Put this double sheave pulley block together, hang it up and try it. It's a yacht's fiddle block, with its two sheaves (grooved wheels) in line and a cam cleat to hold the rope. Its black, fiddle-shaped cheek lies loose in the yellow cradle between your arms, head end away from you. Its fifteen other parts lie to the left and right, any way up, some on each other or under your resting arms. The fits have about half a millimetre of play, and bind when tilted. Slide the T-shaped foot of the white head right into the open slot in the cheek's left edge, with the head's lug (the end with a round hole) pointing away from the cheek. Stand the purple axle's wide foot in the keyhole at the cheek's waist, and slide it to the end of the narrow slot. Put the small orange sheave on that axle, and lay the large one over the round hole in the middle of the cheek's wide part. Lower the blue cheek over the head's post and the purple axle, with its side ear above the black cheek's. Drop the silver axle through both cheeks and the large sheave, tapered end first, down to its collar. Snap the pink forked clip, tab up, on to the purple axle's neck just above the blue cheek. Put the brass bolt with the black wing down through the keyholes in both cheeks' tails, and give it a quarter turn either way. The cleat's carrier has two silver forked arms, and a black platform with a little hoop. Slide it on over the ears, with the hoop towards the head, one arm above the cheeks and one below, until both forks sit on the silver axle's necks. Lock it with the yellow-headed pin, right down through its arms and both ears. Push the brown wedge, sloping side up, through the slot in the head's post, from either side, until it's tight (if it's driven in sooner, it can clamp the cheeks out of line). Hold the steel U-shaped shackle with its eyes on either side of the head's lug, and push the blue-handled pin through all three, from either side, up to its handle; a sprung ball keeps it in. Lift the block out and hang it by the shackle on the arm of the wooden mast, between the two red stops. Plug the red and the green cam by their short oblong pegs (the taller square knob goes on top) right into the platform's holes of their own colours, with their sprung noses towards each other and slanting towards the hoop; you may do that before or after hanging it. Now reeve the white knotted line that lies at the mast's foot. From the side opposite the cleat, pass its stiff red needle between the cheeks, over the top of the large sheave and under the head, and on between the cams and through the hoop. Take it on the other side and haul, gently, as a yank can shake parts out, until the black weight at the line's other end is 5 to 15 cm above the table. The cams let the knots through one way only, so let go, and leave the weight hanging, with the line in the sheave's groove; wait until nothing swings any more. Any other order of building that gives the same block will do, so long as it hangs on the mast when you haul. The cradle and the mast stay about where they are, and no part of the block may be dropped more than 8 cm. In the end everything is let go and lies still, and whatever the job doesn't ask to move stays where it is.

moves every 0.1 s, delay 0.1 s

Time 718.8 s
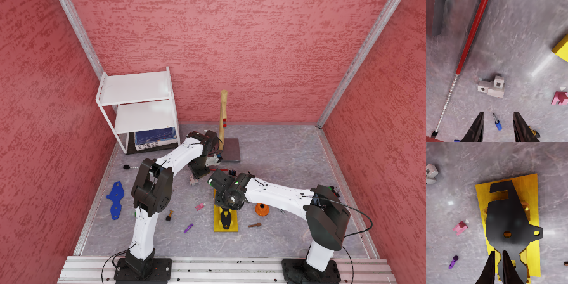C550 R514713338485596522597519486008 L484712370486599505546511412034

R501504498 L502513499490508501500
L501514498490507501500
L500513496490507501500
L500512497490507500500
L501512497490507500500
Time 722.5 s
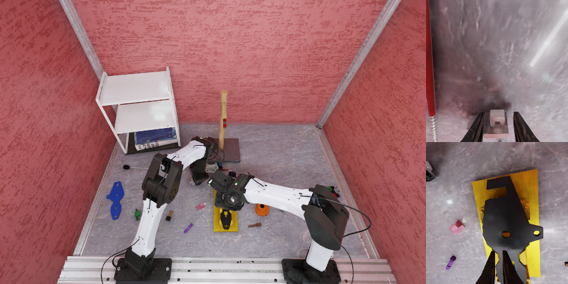C550 R514714338485597521597518485008 L483728371484598493533499406021

L500498501502500500487
L500498501502500500493
L500498501501500500493
L500498501501500500493
L500498501
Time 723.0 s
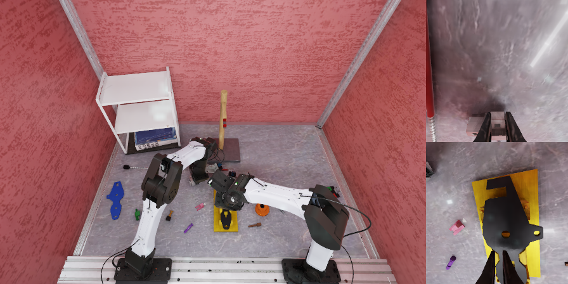C550 R514714338485597521597518485008 L483728371484599494533499406016

L501498501
L501498501
L501498501
L501498501
L501498501
L501498501
L500498501
L500498501
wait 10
R501504500 L501485499
R501507500 L502471498
R501509500 L505463497502498494490
R498507502 L506461495503495487490
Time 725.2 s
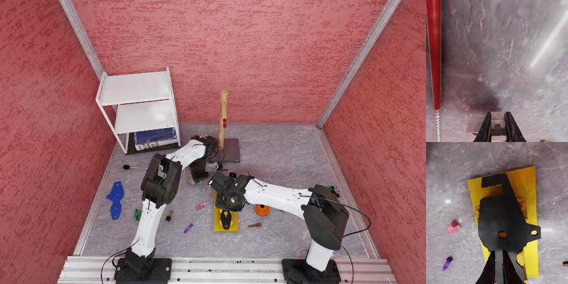C550 R515716337487597519598516485008 L484722372485599496533501406016

R496505503 L508473490503493481490
R496503503502500502500 L511488488502492477490
R498505502501500501500 L515500490503493475490
R499507501500500500500 L521503495505493473490
R499506501 L525500499507495471490
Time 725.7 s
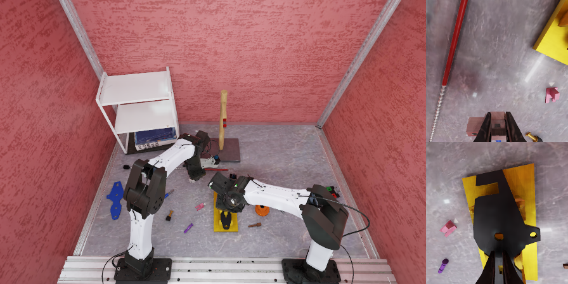C550 R516717337487597519598516485008 L485714366508600500540497408016

R499507501 L527496502509495469490
R499506501 L527493504510496468490
R499506501 L528492505510497468490
R499506501 L529491505510499467490
R499506501 L529490505511501467490
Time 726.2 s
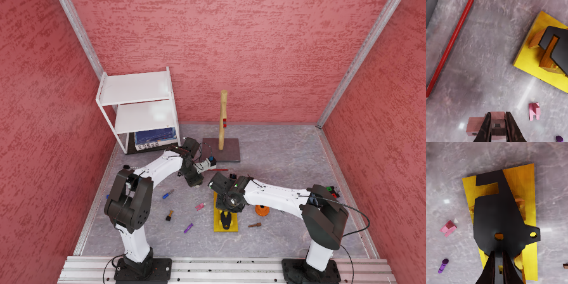C550 R516717337487597519598516485008 L489713362536593509544491410016

R499506501 L529488504512503467490
R499506501 L529485505513504467490
R499506501 L529483505513506467490
R499506501 L529481505514508467490
R499506501 L528480504515510468490
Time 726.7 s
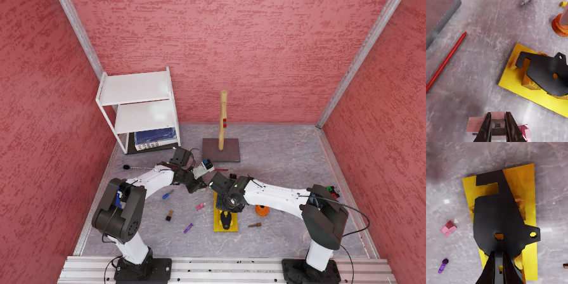C550 R516717337487597520598516485008 L495713359564575516539486409016

R499506501 L527478502515512468490
R499506501 L526476501516514469490
R499506501 L525475500517515470490
R499506501 L523479497516517471490
R499506501 L522484494514518473490
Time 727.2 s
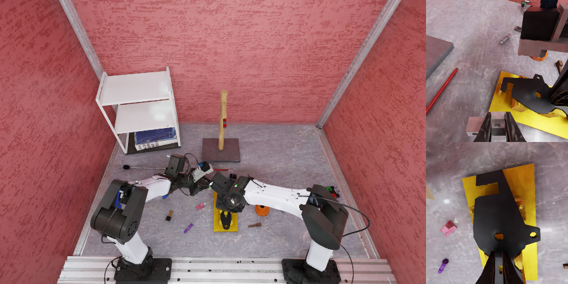C550 R516717337487597520598516485008 L503708358588545516523489403016

R499506501 L520488492513519476490
R499506501 L518488491513519479490
R499506501 L515495491512517482490
R499506501 L511503490510515485490
R499506501 L507506491507511489490
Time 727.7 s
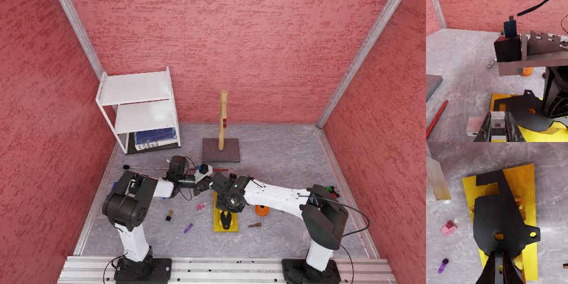C550 R516717337487597520598516485008 L508706357596526505506497400016

R499506501 L504508492505508493490
R499506501 L503507494504506495490
R499506501 L503510495503505496490
R499506501 L502514494501505497490
R499506501 L501515494500504497490
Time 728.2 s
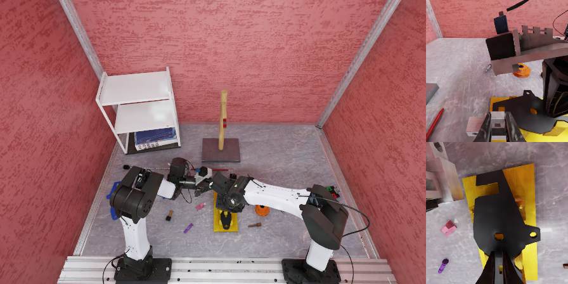C550 R516717337487597520598516485008 L509708356598520502502501400016

R499506501 L501514494500504497490
R499506501 L501512494501504497490
R499506501 L501510494500504498490
R499506501 L501508493500504498490
R499506501 L501507493500504498490
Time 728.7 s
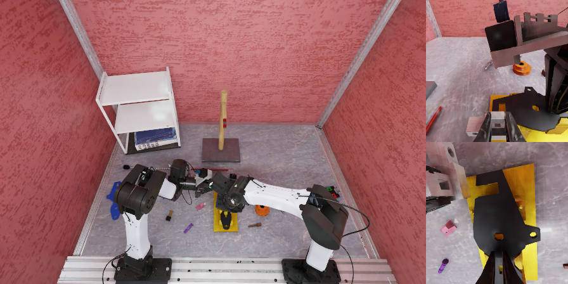C550 R516717337487597520598516485008 L509710356598520501501501400016

R499506501 L501507493500504498490
R499506501 L501507494500504498490
R499506501 L500507494500503498490
R499506501 L500504496
R499506501 L500501497
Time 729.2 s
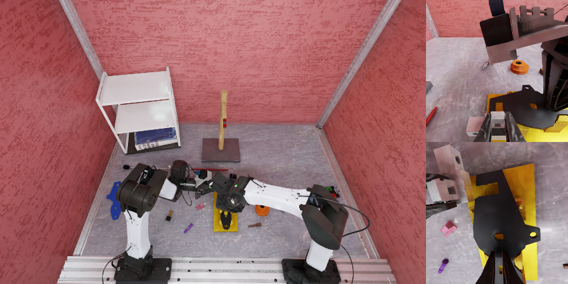C550 R516717337487597520598516485008 L509712355598518499499501400016

R499506501
R499506501
R499506501
R499506501
R499506501
R499506501 L500499501499499501490
R499506501 L500496500498499502490
R499506501 L500496501
R499506501 L499497501
